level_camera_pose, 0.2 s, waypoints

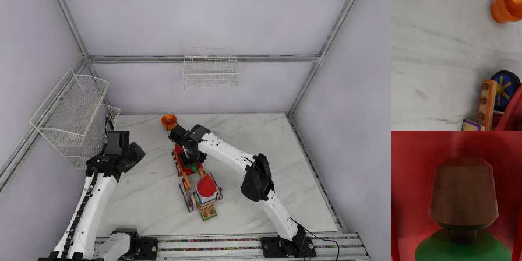R -13 762 445, -4 99 14, 92 -2 39, 41. L -233 647 421, 3 77 64, 73 -46 52, 28. Camera 878, 0 76 65, 100 0 0
R497690361496599514592498539041 L442662355503577564573454552028

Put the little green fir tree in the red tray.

R495690362493598517592501539035 L442662355503577564573454551028
